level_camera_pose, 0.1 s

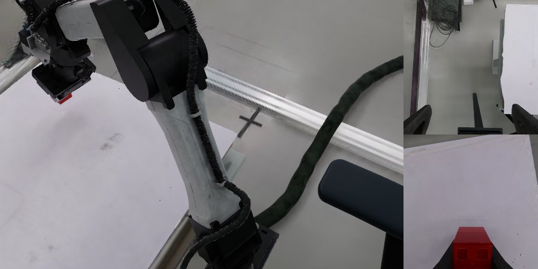R -277 656 681, -32 91 25, 64 1 77, 31. L -514 417 -124, -39 90 21, 46 -1 89, 94. Camera 711, 1 75 66, 100 -1 0
R431664420468591525564501577031 L371604219461590521546499589094

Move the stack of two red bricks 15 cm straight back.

R430663420467591525563501578025
